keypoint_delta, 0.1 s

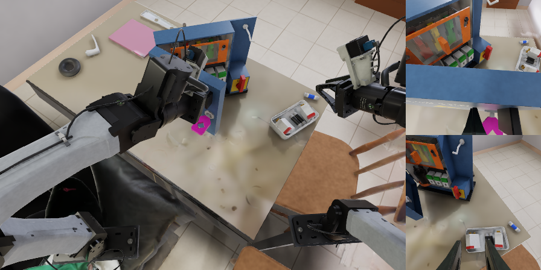R 294 440 363, -40 57 72, 87 0 49, 30. L -7 471 361, 41 59 70, 87 -1 -49, 0. Camera 693, 2 88 47, 100 -2 0

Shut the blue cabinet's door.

R500500500496500498504500502 L529494532481487522478487518
